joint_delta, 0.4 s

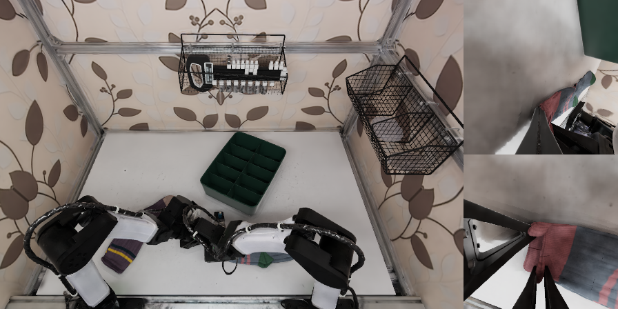R joints 64 101 53 -25 7 57, 173 -2 19, 23 21 -95, 13 -97 -18, 10. L joints -39 99 35 9 26 -57, 225 27 13, 11 -67 -74, 12 -73 68, 0. Camera -139 -60 892, 64 1 -77, 1 -100 -1

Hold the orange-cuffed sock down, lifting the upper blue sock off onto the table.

R501431542359532628490 L500502494492497503500
